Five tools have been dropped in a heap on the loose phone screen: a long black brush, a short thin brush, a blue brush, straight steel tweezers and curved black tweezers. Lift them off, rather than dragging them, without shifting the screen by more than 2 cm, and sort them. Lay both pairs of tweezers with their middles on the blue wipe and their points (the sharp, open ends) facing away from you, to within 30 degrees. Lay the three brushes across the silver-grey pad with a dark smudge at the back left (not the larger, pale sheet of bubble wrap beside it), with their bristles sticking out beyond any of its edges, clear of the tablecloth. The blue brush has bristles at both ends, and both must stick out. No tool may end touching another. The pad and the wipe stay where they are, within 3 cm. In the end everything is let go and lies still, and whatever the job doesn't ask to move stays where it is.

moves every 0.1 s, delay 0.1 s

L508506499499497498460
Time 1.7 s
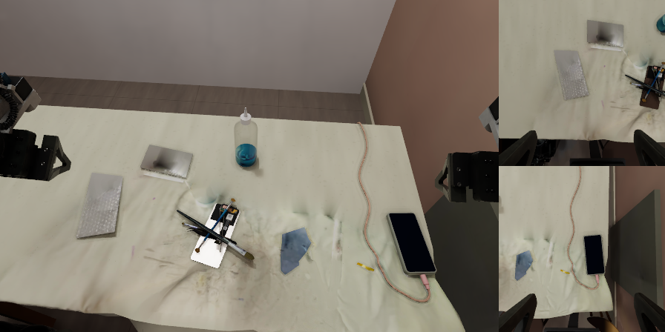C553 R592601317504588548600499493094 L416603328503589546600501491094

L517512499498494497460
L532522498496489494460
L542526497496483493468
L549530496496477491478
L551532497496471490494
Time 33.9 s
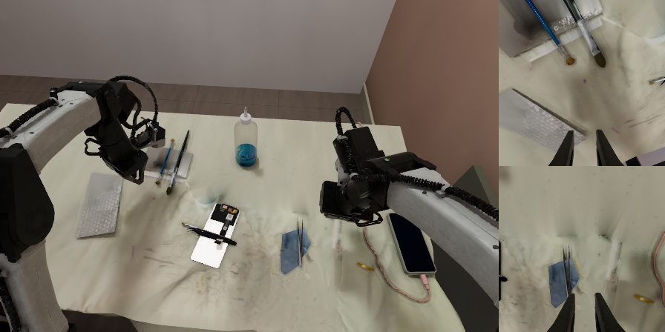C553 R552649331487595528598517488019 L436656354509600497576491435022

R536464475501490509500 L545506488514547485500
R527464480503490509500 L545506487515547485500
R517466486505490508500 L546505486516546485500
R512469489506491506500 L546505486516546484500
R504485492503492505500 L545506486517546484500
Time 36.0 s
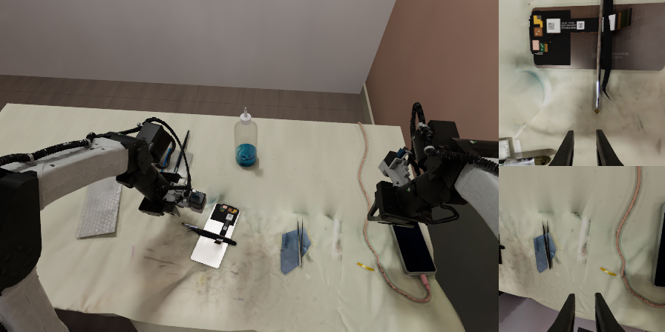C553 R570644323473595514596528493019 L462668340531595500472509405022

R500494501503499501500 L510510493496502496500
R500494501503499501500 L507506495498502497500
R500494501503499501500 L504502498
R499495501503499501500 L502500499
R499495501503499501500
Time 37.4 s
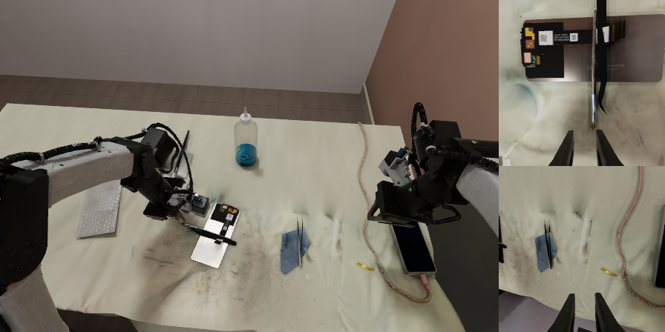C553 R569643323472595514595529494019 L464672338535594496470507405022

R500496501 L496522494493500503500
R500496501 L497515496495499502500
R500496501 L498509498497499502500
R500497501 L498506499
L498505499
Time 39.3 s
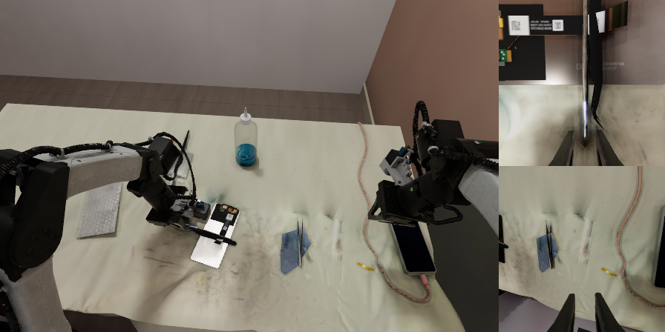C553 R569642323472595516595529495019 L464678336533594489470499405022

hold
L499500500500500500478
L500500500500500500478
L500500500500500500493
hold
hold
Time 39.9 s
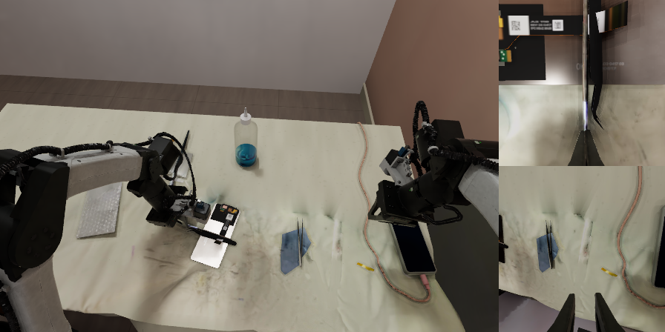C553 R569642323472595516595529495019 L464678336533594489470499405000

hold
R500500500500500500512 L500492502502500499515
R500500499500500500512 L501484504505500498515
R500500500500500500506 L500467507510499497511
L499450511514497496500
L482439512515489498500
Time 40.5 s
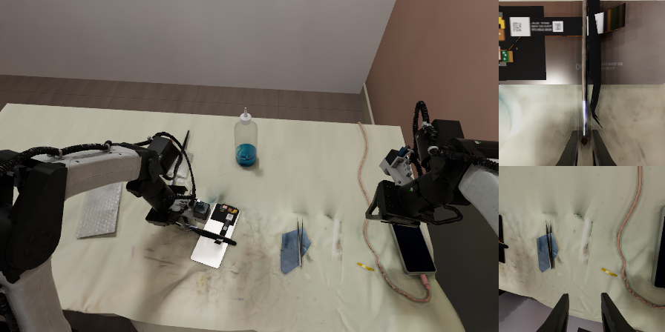C553 R569642323472595516595529494031 L464676336533594491470502405014

L465439509511481502500
L446452500504474506500
L435464494499469510500
L432470490497467511500
L433470488497467511500
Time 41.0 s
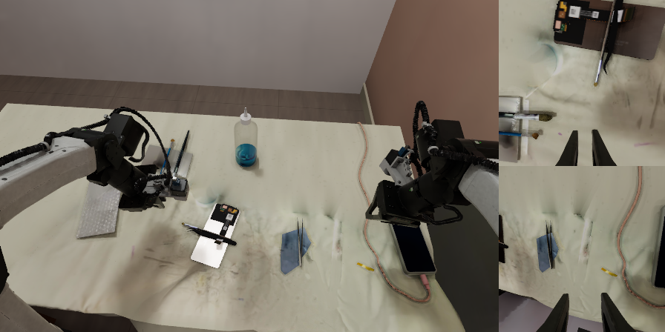C553 R569642323472595516595529494031 L451657339531594510493513401014

R490502500501496498500 L434469488498467510500
R480504502503493497500 L436470488499468509500
R462508503506486494500 L445472489500472508500
R449511505508481491500 L453474492501476507500
R440514508510478489500 L464475494503481506500
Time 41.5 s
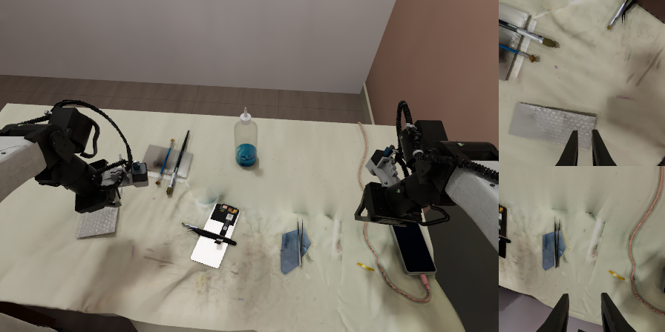C553 R561643323471595515596528506031 L429650336518597515529509405014

R438515513512478487500 L469476497504484505500
R437517515513478486500 L479486500501489504500
R437522517512478485500 L485497502498493504500
R437524520512478485500 L490505503496496503500
R435520524513478485500 L491510503494497503500
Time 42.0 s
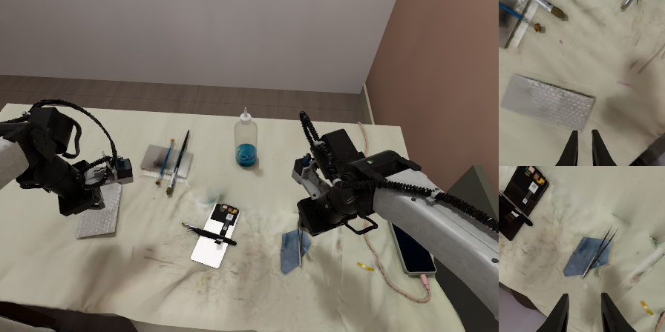C553 R532648321476596516588515545031 L422649334514598514542507409014

R432514527515476486500 L491504503497497503500
R430513526516475485500 L491496504500497503500
R431515524515474485500 L491491504502497503500
R432517521514474484500 L491491504502498503500
R433518520512474483500 L491491504502498503500
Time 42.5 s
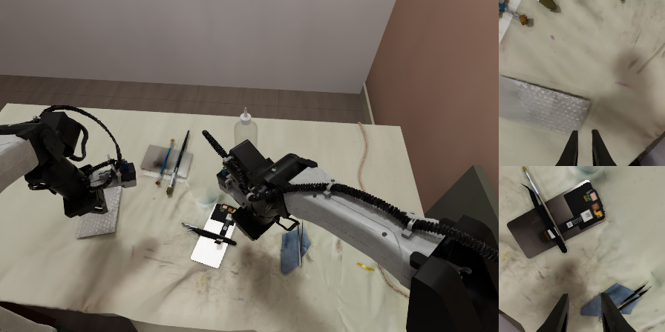C553 R502654326483596522567496574031 L422653334514599508542502409014

R435519517511474482500 L491491504502498503500
R448525511508476480500 L491491504502498503500
R461531506505479479500 L491491504502498503500
R484537501501486480500 L492492503502498503500
R500540499499492482500 L495495501
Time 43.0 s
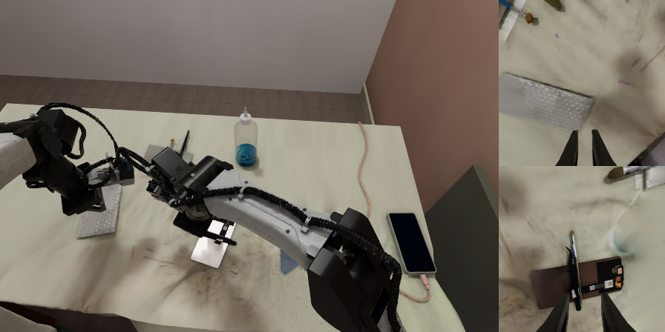C553 R474658331485595529538479590031 L421652334513599510543503410014

R511536497498497484500 L497497499
R511530499499499488500 L499497500
R507522500500500491500 L499497500
R506517501501500492500 L499497500
R505516501501500493500 L499497500
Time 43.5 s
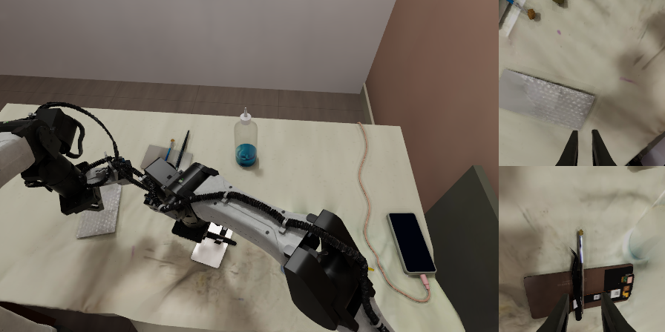C553 R474665330492596526531478592031 L420652334511599509543504410014

R505516500501500493500 L499497500
R505516500501500493500 L499497500
R505516501501500493500 L499497500
R505516500501500493500 L500497500
R505516500501501493500 L500497500
R505516500501501493500 L500497501
R505516500501501493500 L500497501
R505516500501501493500 L500497501
R505516500501501493500 L500497500
R504514500500500494500 L500497500
R502508499500500496500 L500497500
L500497500
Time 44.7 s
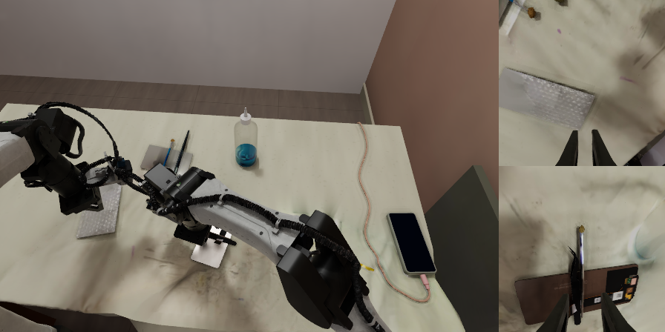C553 R475670330498597526530476592031 L420651334511599509544504410014

R500498501 L500497501
R499498500 L500497501
L500498501
L500498500
hold
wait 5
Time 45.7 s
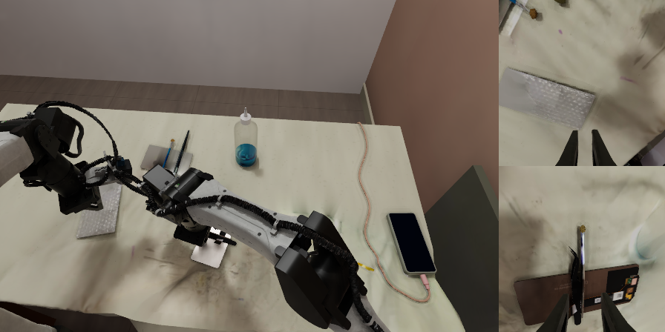C553 R475670330499596527529475592031 L420651335511599510544504410014

hold
hold
hold
R502508499499500499490
R503517498498500497490
R504521498497500496495
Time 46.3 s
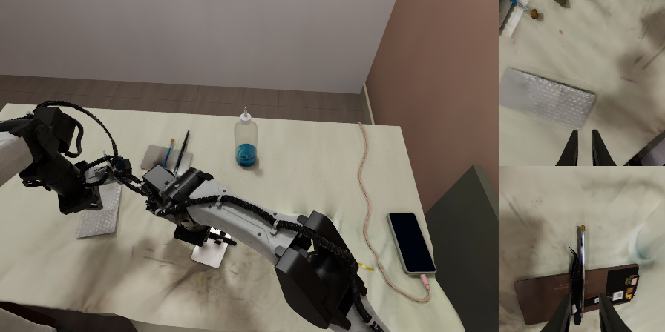C553 R475670330499596527529475592024 L420651335511599510544505410014

R504524497497500496500
R503518498497500497500
R502510499
R501505499
R501503500
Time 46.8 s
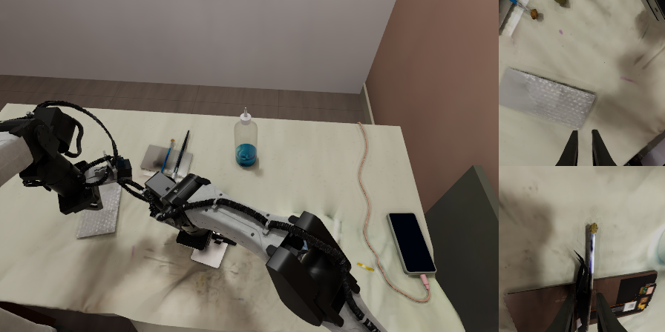C553 R476676329503597524528476593022 L420651335511599510544505410014

R501503500
R501503500
R501503500
R501503500
R501503500
R501503500
R501503500
R501503500
R501502500
R501502500
R501502500
R501502500
R501502500
R501502500
R501503499
R500503499
R500503499
R500503499
R500502500
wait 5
R500500500500500500478
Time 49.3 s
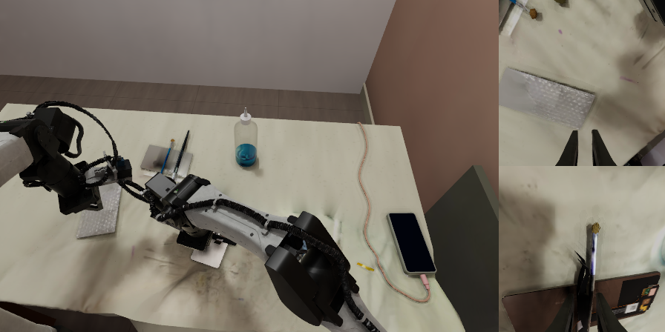C553 R477677329503597524528477593022 L420651334511599510544504410014

R500500500500500500478
R500500500500500500493
hold
hold
hold
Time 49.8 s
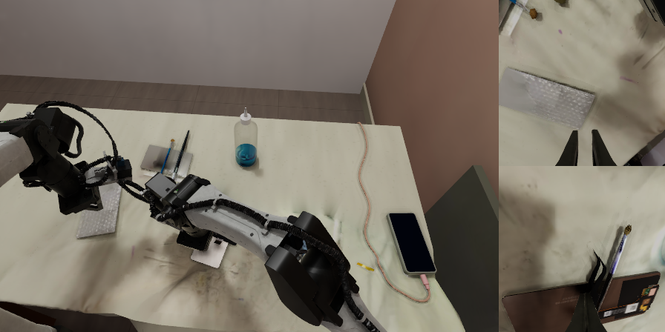C553 R477677329503597524528477593000 L420651334511599510544504410014

R500492499
R500483497
R504466495
R509451493500501501500
R530445490500504503500
R549440488501506505500
R563437487502508508500
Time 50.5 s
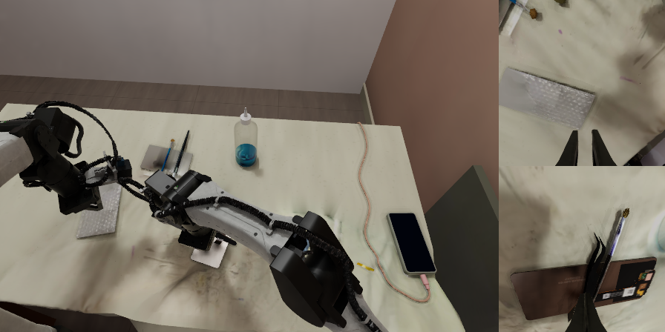C553 R482671326507598520528479594000 L420651334511599510544504410014

R563440496504509512500
R560451499505509513500
R559460497504507513500
R558464494504506512500 L508502501500504500500
R558463493504505512500 L516503502501507501500
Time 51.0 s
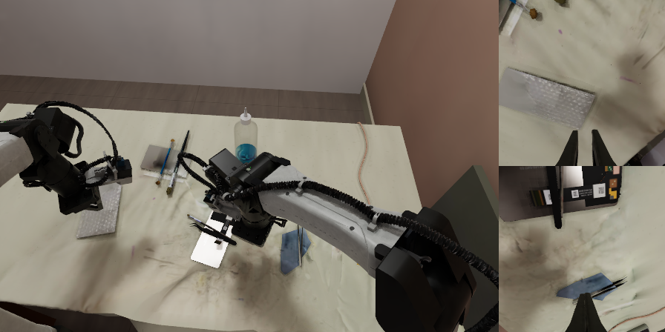C553 R512656323505598518542482589000 L420651334511599510544504410014

R556462494504505511500 L532506503502514502500
R555464493504504511500 L545509504503520503500
R546470492503502509500 L556511506504526504500
R539476489502501507500 L560513508505529504500
R528481489501499506500 L562515509505531505500
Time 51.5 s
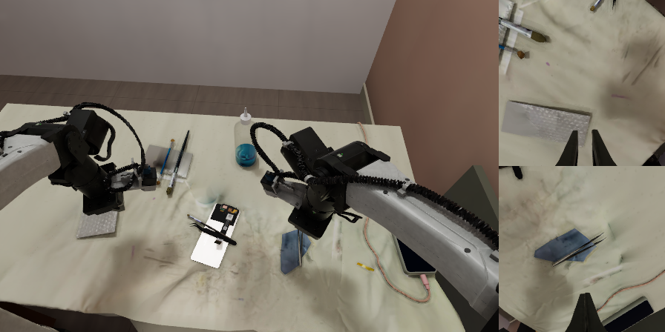C553 R536645323497598521554484582000 L434652335511599511524508403014

R523485486500499505500 L563519510504531506500
R513497487497498503500 L563518512505531506500
R506508489494498501500 L565514516507532505500
R501514490493497499500 L564510518508531505500
R500518491492498499500 L564511518508531505500
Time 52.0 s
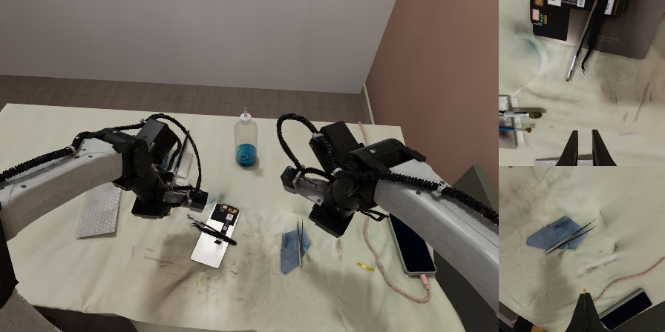C553 R543643323495598519556487582000 L459659336510599509484511402014

R500515491493498499500 L553517514505527505500
R501508491495498500500 L542522510502523506500
R500502491497499501500 L524524506499515506500
R500501491 L514524505498510506500
R500501491 L507520503498506505500
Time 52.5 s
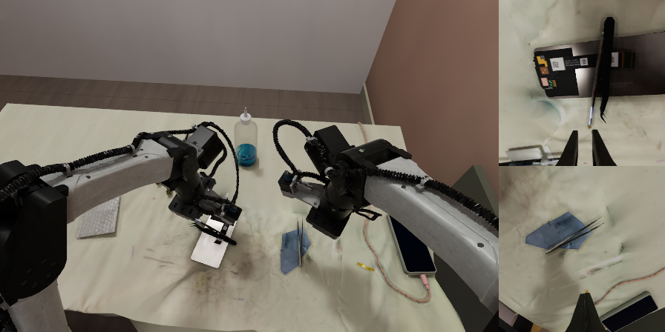C553 R543647322497599514555490583000 L475666338507599508458511410014

R500501491 L507517503498505504500
R501501491 L508511504499504502500
R501501491 L508507504500504501500
R501500492 L508504504501504501500
R501499493 L508504504501504501500
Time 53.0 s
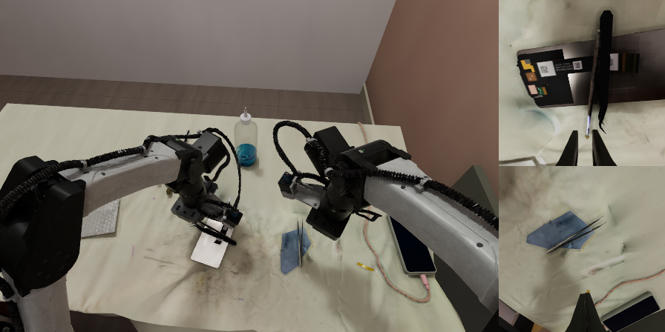C553 R543648322497599513555490583000 L475670338504600505457507410014

R501499494 L508504504501504501500
R501499494 L508504504500504501500
R501499494 L508504503500504501500
R501499494 L508504503500504501500
R501499494 L507505502500504501500
R501499494 L507505502500504501500
R501498496 L507505502500504501500
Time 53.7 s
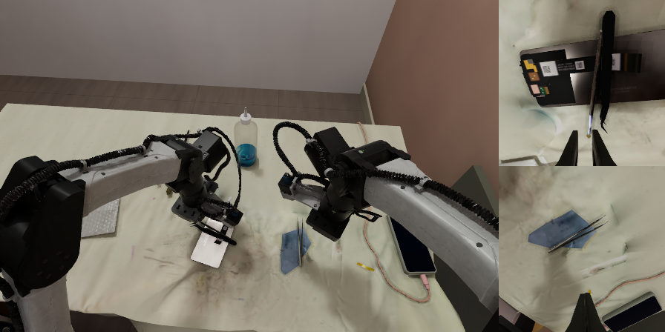C553 R543648321497599512554492583000 L475670338504600506457507410014

R501497498 L507505502500504501500
R500496499 L507505502500504501500
R500496499 L507504502500504501500
R500496499 L505503502
R501496500 L502501501
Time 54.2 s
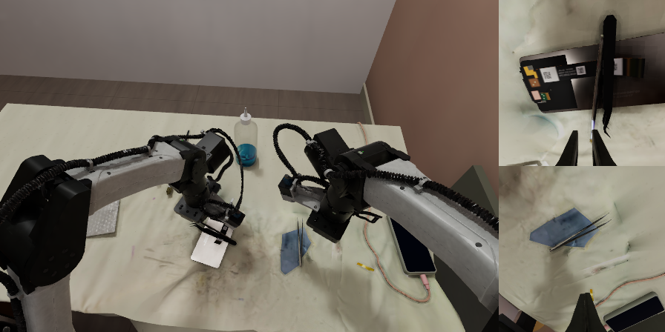C553 R543649320497599511554493584000 L477671339504600505454507411014

R501496500
R500496500
R500496500
R500496500
R500496500 L499509498498500502500
R500496500 L497519496495500503500
R500496500 L496522495494500504500
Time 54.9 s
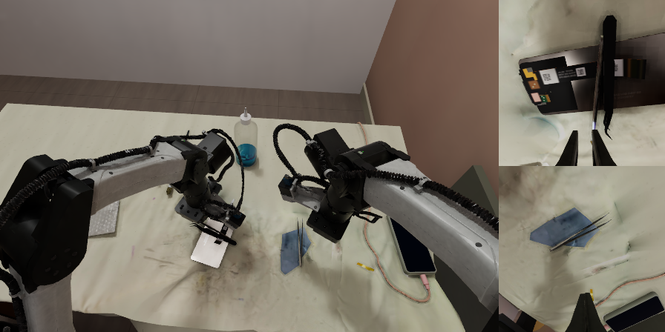C553 R543649320497599511554493584000 L477672339503600505453506412014

R500496500 L496521494495500504500
R500496500 L498512496497500502500
R500497500 L499506498
L499504498
L499503498
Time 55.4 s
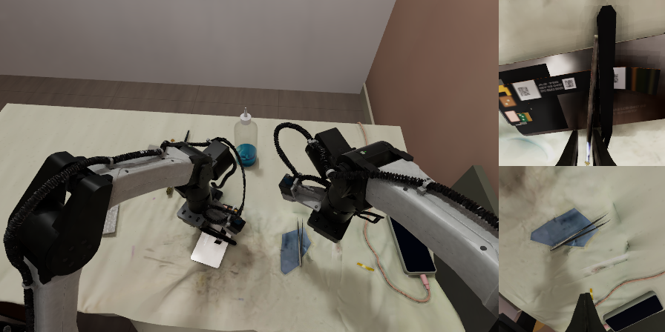C553 R543648320496599512554492584000 L476678338500600500453500412014

L498503497
L498503497
L498503497
L498503497
L498503496
L498503496
L498503497
L498503497
L498503497
L498502497
L498502497
L499501498499500500486
L500500500500500500486
hold
